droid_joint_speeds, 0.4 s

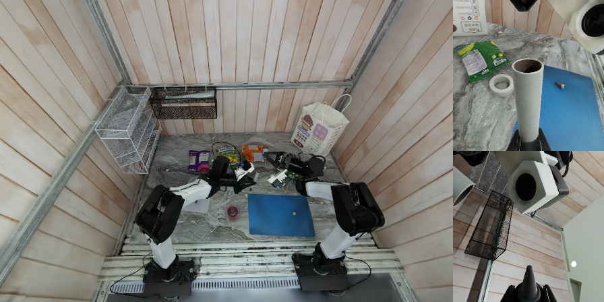R joints 7 98 43 81 -61 -99, 368 -113 294, 34 92 21, -55 1 83, 24. L joints -35 103 60 12 46 15, 315 -59 167, 8 -93 -35, -98 -14 14, 13. Camera -117 61 905, 64 -1 -76, -3 -100 -2

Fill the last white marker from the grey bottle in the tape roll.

[0.03, 0.05, 0.19, 0.00, -0.16, -0.31, 1.00, 0.00, 0.00, 0.00, -0.01, -0.01, -0.02, 1.00]
